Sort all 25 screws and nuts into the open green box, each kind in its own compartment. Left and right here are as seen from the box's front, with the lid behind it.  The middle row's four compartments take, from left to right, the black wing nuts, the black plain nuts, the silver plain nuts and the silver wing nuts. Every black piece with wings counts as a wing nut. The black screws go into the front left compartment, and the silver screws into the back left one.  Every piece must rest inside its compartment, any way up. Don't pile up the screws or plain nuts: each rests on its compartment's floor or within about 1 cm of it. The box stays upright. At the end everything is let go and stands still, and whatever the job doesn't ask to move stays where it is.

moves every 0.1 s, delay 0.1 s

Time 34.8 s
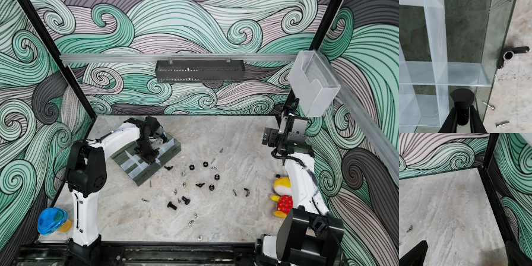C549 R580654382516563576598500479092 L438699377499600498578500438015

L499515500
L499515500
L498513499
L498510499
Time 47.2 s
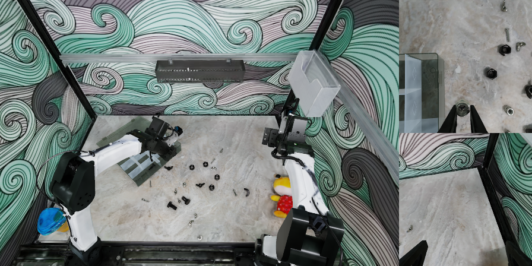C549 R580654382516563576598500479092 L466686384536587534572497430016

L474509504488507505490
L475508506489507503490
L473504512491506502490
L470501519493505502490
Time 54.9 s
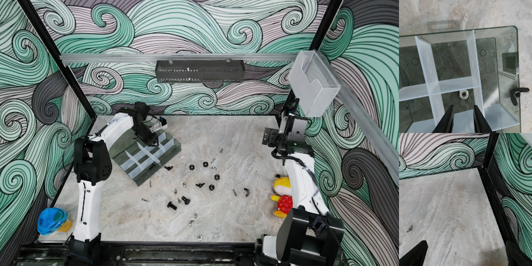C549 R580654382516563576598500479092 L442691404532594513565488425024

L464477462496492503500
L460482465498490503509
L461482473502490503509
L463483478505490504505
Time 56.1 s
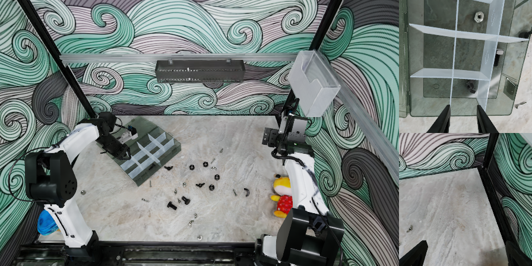C549 R580654382516563576598500479092 L412689378524596512581487443032

L470493484504492505500
L470492485504492505500
L469493484504492505500
L464496477503491505500
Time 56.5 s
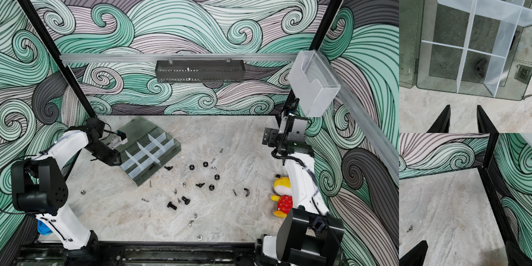C549 R580654382516563576598500479092 L403690371520597513586489451032

L469495482503493505500
L470494483503494505500
L469495482503494506500
L465497476502493506500
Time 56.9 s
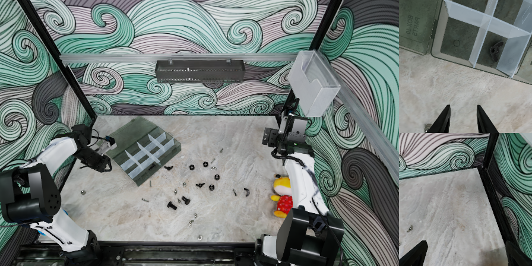C549 R580654382516563576598500479092 L392691364517597515591490460032

L470496481502494506500
L470495482502495506500
L469496481502495506500
L465498475502494506500
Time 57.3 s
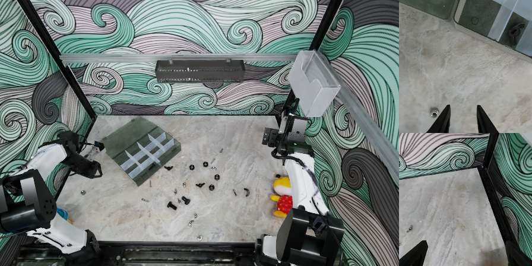C549 R580654382516563576598500479092 L383692358514598515594492467032

L471497479501495505500
L471497480501495505500
L470498480501495506500
L468499476500494506500
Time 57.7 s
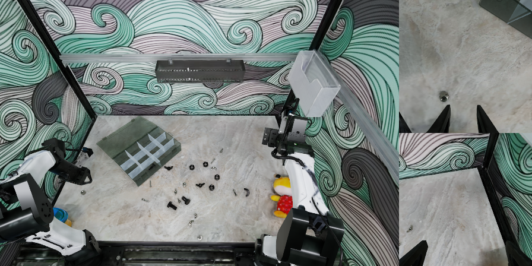C549 R580654382516563576598500479092 L374693351511598516596494474032

L471498479500495506500
L480504488501498505500
L488510495501500505500
L492513497501500504500
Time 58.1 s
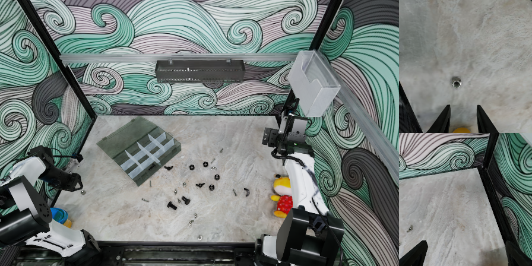C549 R580654382516563576598500479092 L366696345508598516598495481032

L492512499501499504500
L491511500501499504500
L492510500500499503500
L493510500
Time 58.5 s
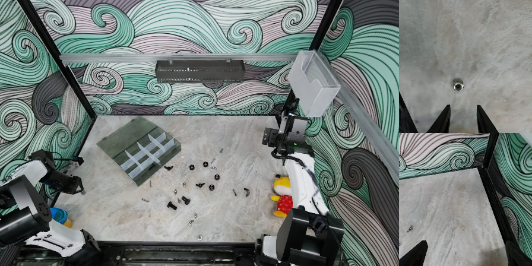C549 R580654382516563576598500479092 L365700344506598517598497481032

L494509500
L494509499
L495508498
L495505498
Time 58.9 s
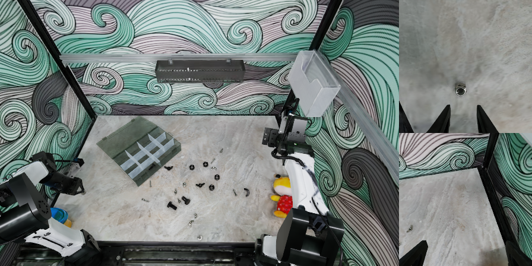C549 R580654382516563576598500479092 L364702344506598517598497481032

L496503498
L497501498
L498501498
L498501497
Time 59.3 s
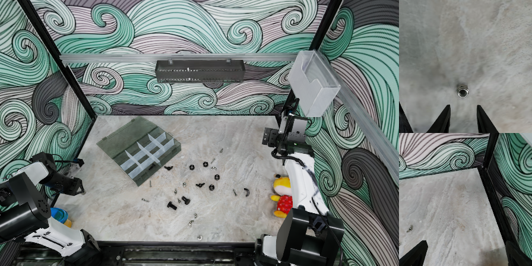C549 R580654382516563576598500479092 L363703345506598518598498481032

L498501497
L498501497
L498501497
L498501497
L499501497
L499501498
hold
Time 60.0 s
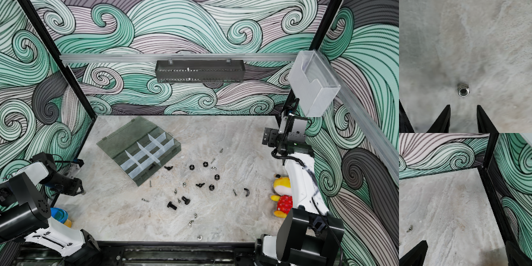C549 R580654382516563576598500479092 L363703344505598517598498481032

hold
hold
L500507501500498501500
L501513502
L501516503500497500500
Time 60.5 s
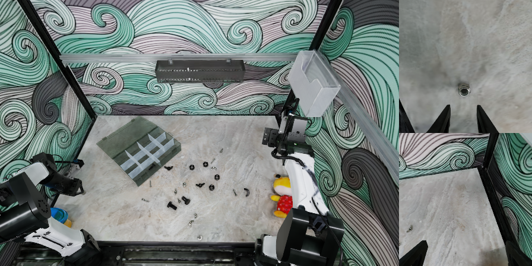C549 R580654382516563576598500479092 L363705344504599516598499482032

L500515504500496500500
L499511506501496501500
L499509506501496501500
L500508505501497501500
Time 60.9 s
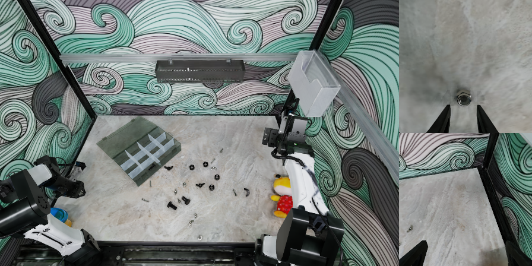C549 R580654382516563576598500479092 L362709344504599516599499484032

L501508505501497500500
L502509505
L502506504
L503503504
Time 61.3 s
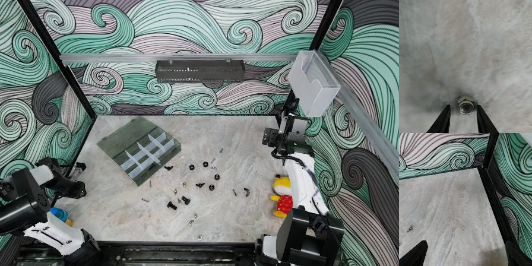C549 R580654382516563576598500479092 L362712344503599516599499486032

L503501504
L503501504
L503501504
L503501503
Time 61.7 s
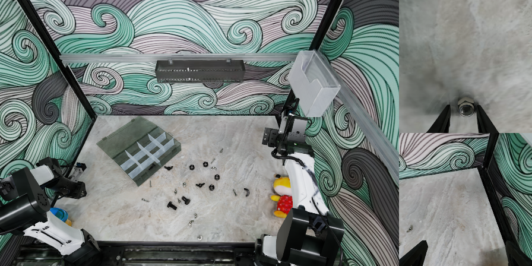C549 R580654382516563576598500479092 L362712344503599516599499487032

L503501503
L503501503
L503501503501499500469
L503501504501499500469
L504501502500499500484
L504501502500499500484
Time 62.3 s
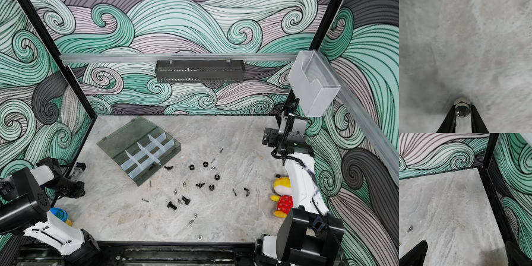C549 R580654382516563576598500479092 L362712345503599516599500487018

L504501502500500500484
L504501502
L504501502
L504501502
L504501502
L504501502
L504501502
L504501502
L504501502
L504488502
L504475502
L515460512502496499490
L525447523504492499490
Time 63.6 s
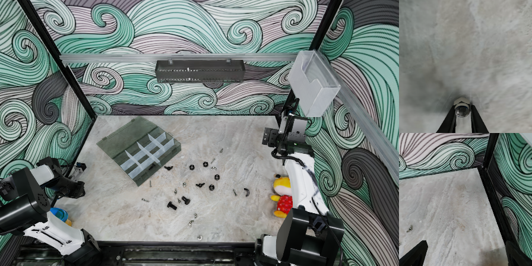C549 R580654382516563576598500479092 L362711344503599515599499487018

L533452531505489499490
L536464529504486497490
L536475524503483496490
L524482516502485497490
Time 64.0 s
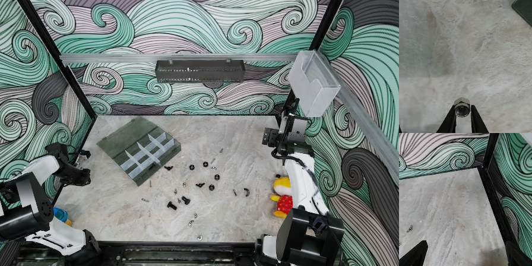C549 R580654382516563576598500479092 L372699353503598520600499492018

L522480520503485498490
L523476525505484499490
L529474531506484500490
L524479524505487500490
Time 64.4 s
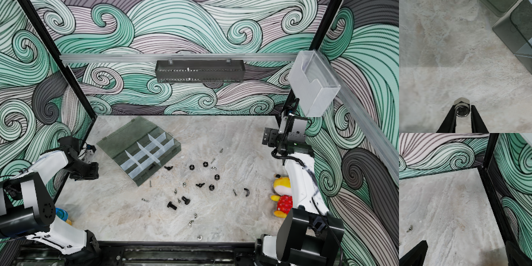C549 R580654382516563576598500479092 L381696359503598521600496504018

L522481523505486499490
L523482524504485499490
L528480529505484499490
L524483524504487499490
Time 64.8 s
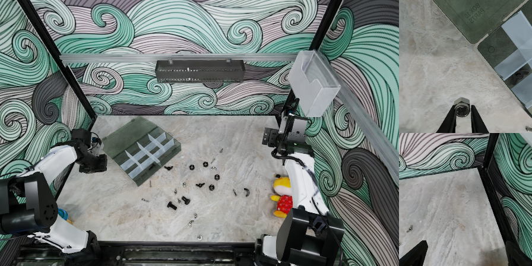C549 R580654382516563576598500479092 L389692366501597525599495513018

L523486523504486499490
L524489524504485500490
L529488530505484500490
L524489525504487500490
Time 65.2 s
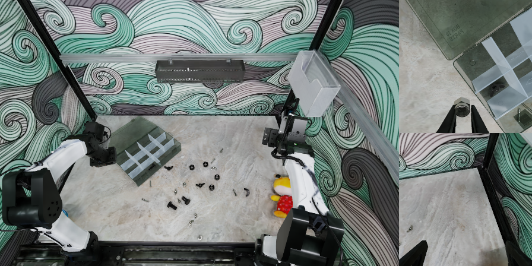C549 R580654382516563576598500479092 L400689374500596528597494524018

L523489526505486500490
L523491528506484500490
L529493531506483501490
L525493525505487501490
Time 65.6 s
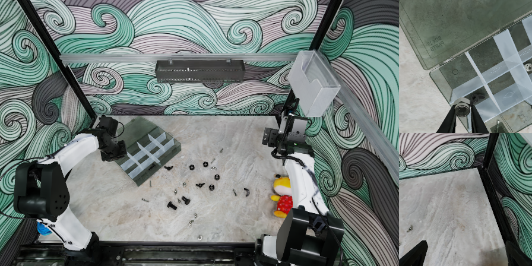C549 R580654382516563576598500479092 L407689380497595530594493533018

L524493526506487501490
L523493528507485501490
L529494533507484501490
L524495525506487501490
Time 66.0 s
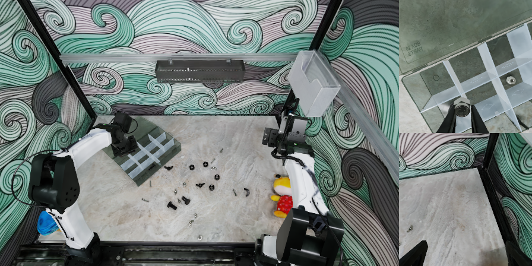C549 R580654382516563576598500479092 L416689387494594532590492542018

L525496524506487501490
L523495524506486502490
L526494529506485502490
L524495523505488502490
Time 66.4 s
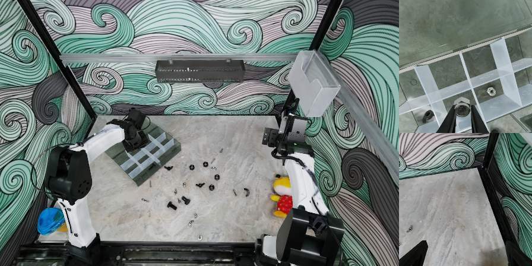C549 R580654382516563576598500479092 L425690395490593536586490550018

L518499516504489502490
L511502511503490502490
L509503511503490502490
L510502510503492502490
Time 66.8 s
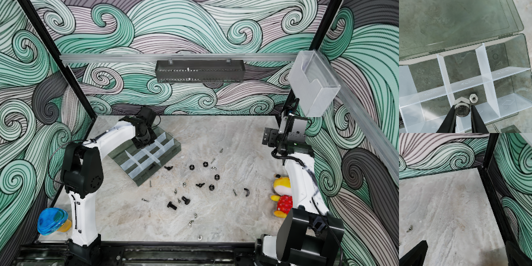C549 R580654382516563576598500479092 L431692401487592537582489557018

L509500509503494502490
L508499508503495502490
L507498508503495502490
L507498508503495502490
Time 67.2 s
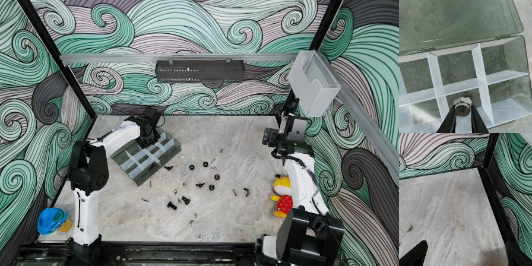C549 R580654382516563576598500479092 L434694403485592537579488561018

L508499508503496502490
L507498506502496502490
L505497504502497503490
L503496503502497503490
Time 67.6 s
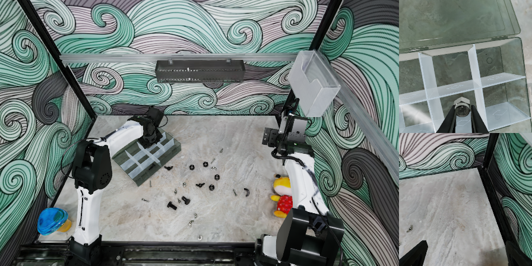C549 R580654382516563576598500479092 L436695405484591538577488562018

L502495502502498502490
L501495502502498502490
L502495502
L502495502
L501495502
L502495502
L502495502
L501495502
L502495502
L502495502
L502495502
L502495502
L502495502
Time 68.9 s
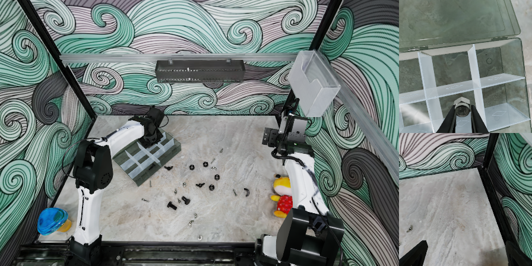C549 R580654382516563576598500479092 L436695405483591538577488563018

L502496502
L501498501
hold
hold
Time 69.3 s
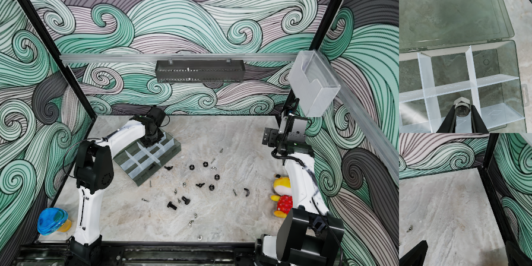C549 R580654382516563576598500479092 L437694405482590539576488563017

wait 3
L500510500
L501518500
L501523500
L501526499
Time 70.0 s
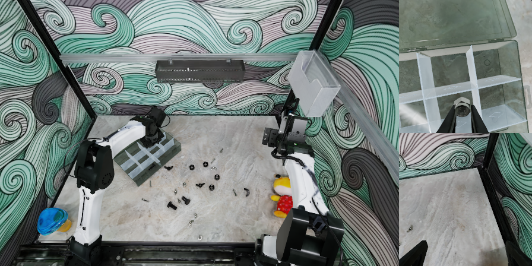C549 R580654382516563576598500479092 L437697405481590539576488564017

L501522499
L502517500
L502514501
L501515500
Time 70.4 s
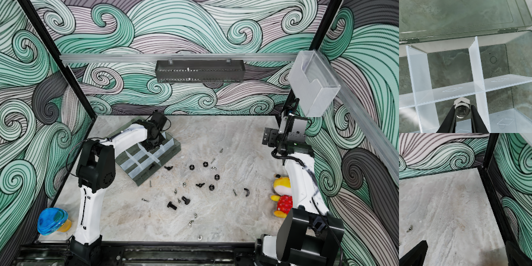C549 R580654382516563576598500479092 L437701405481590539576489564017

L501515499
L501515499
L501512499
L501509499
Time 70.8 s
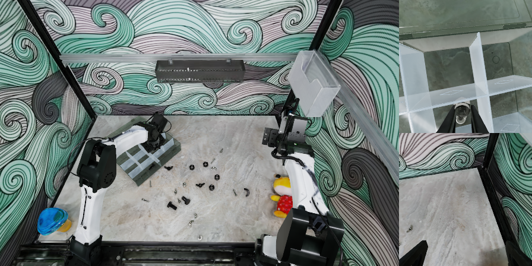C549 R580654382516563576598500479092 L437704405481590539576489564017

L501507498
L501506499
L501506498
L500505498
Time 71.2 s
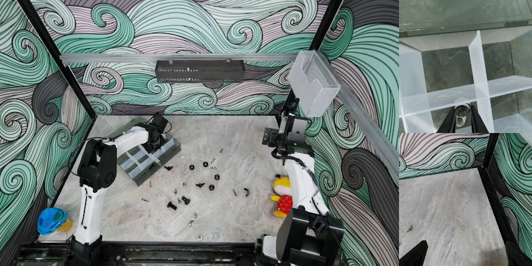C549 R580654382516563576598500479092 L437705405481590539576488564017

L500504499
L500503499
L500503499
L499503499
L500503499
L500503498
L500503499
L499503499
L500503499
L500503499
L500503499
L500503499
L499503499
L500503498
L499503498
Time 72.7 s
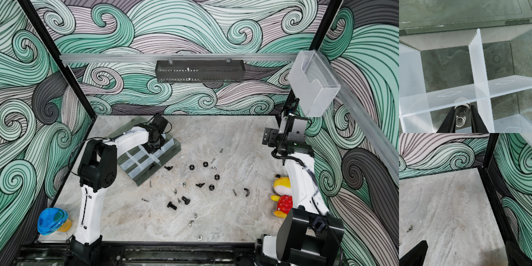C549 R580654382516563576598500479092 L437706405481590539576488564017

L499502499
hold
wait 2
L500500500500501500514
L500500500500501500508
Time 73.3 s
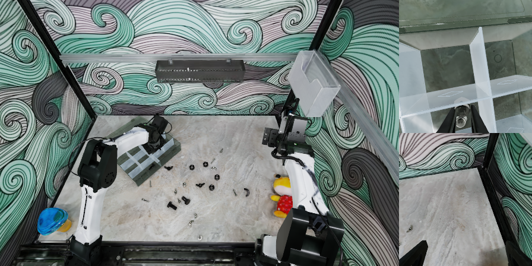C549 R580654382516563576598500479092 L437706405481590539576488564018

L500501499499501500506
hold
hold
hold
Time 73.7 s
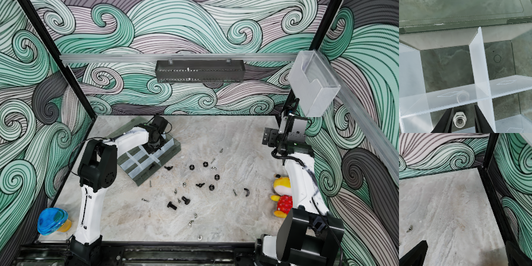C549 R580654382516563576598500479092 L437706405481590539576488564025

hold
L500489499
L500476499
L500455499
L501436501
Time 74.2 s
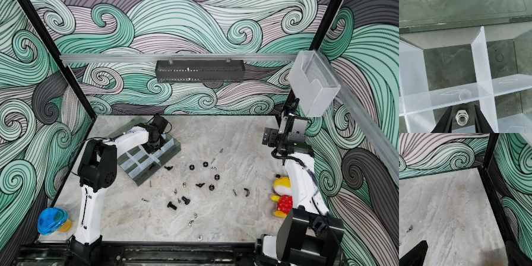C549 R580654382516563576598500479092 L437704404481591538576490564025

L501441485501502500500
L501452468500504501500
L501466459498505501500
L502477458499506502500
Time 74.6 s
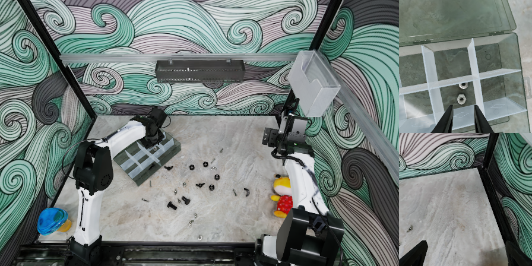C549 R580654382516563576598500479092 L438692399481591537578491562025

L502485459500507501500
L501491456500507502500
L504490459502508501500
L506488463505508500500
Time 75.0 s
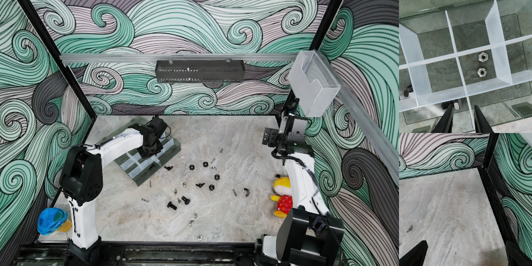C549 R580654382516563576598500479092 L438693385480592533582497557025

L506488464505507500500
L505488464505507500500
L505489465505506500500
L504491464505506500500
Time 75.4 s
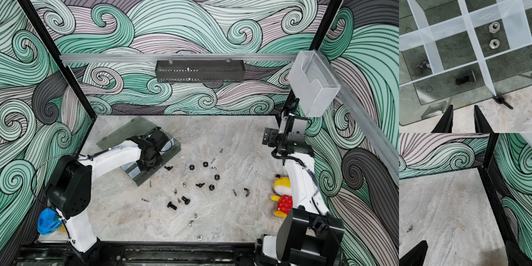C549 R580654382516563576598500479092 L440694370481592533587500550025

L504493463504506500500
L503494464504505500500
L503494467504504499500
L502493476504502499500
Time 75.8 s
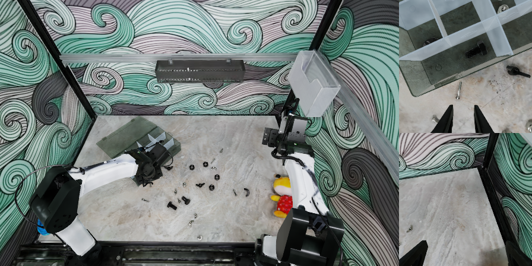C549 R580654382516563576598500479092 L441696355482592534591503540025

L499499489504500498500
L498504500504499498500
L496507503504499498500
L497506505504499498500
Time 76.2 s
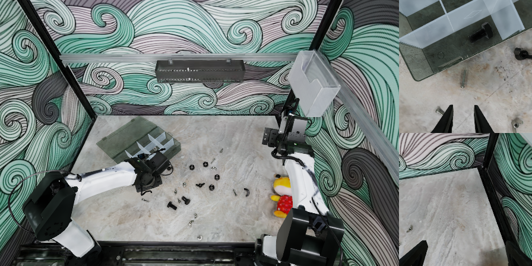C549 R580654382516563576598500479092 L441698351482592535592503539025

L498505505504500499500
L499505505504500499500
L498505505
L497506504
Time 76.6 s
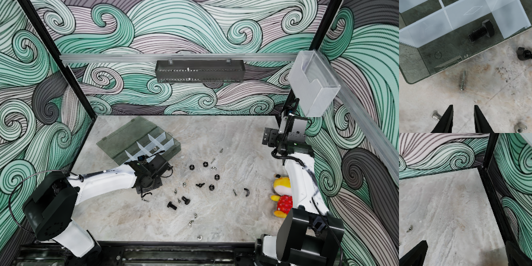C549 R580654382516563576598500479092 L441701351484592537592501539025

L497506504
L497504504
L497502504
L496499504
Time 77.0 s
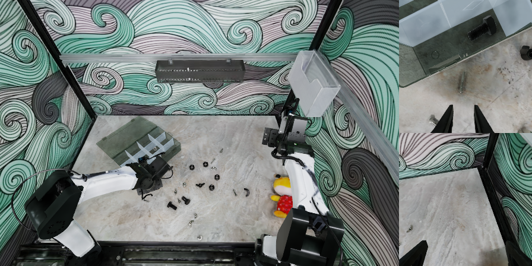C549 R580654382516563576598500479092 L441704351484591537592501538025

L496498503
L496498503
L495498502
L495498502
L495498502
L495498502
L495498502
L496498502
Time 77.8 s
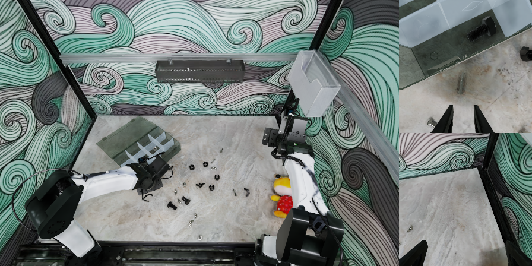C549 R580654382516563576598500479092 L441704352484591538592500538025

L497498502
L497497502
L497497502
L498497502
L498497502
L498497502
L498497502
L498497501
L498497501
L498498501
L499498501
L499498501
L499498501
L499498501
L499498501
L498505504
L497511506
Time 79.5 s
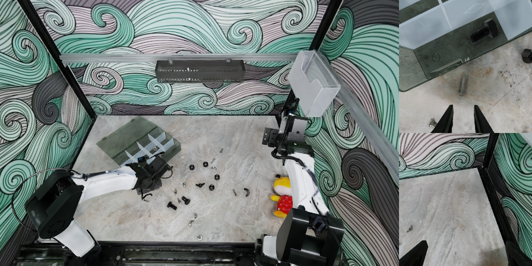C549 R580654382516563576598500479092 L440704352483591538592501539025

L496515507
L497516506
L499513506
L500510506
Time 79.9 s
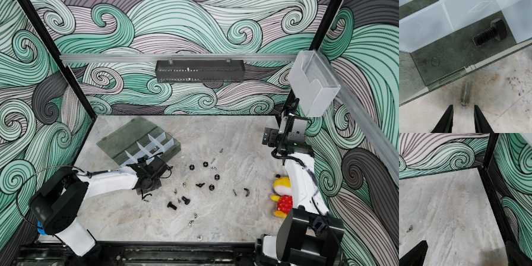C549 R580654382516563576598500479092 L439708354483591538592501539025

L500510506
L500510505
L500510504
L500508503
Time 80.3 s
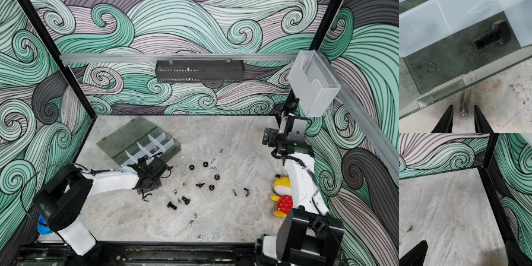C549 R580654382516563576598500479092 L438711355483591539592501539025

L501506502
L501504501
L501503500
L501503499
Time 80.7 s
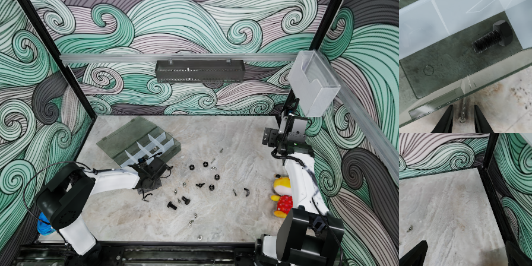C549 R580654382516563576598500479092 L438712356483590539592500539025

L500503499
L500503498
L500503498
L500503498
L501502499
L501502499
L501502499
L501502499
L501502499
L501502499
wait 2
L501501499499501500476
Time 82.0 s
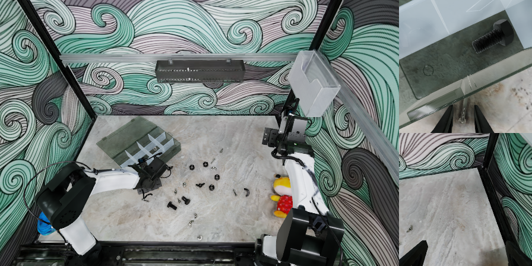C549 R580654382516563576598500479092 L438712356483590539592501539025

L501501499499501500476
L501501499499501499492
L501502498
L501502498
